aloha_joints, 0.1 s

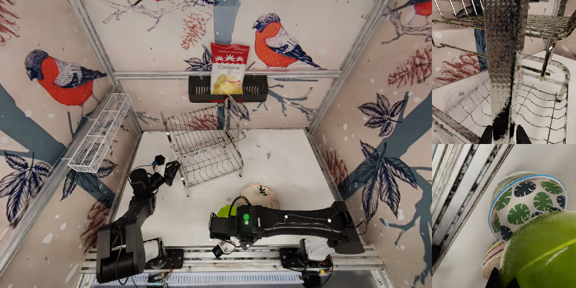R joints 85 94 84 -81 14 -40, 67 -27 168, 22 -5 -97, 80 58 15, 5. L joints 12 73 23 42 51 5, 346 245 202, 77 -63 -10, -63 -78 2, 21. Camera -111 62 898, 64 0 -77, -1 -100 -1
[0.206, 1.273, 0.405, 0.732, 0.894, 0.091, 0.23, 1.484, 1.643, 1.459, -1.417, 0.242, -0.704, 0.05]

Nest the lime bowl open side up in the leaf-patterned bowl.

[0.206, 1.273, 0.405, 0.732, 0.894, 0.091, 0.00, 1.481, 1.627, 1.304, -1.245, 0.250, -0.717, 0.00]
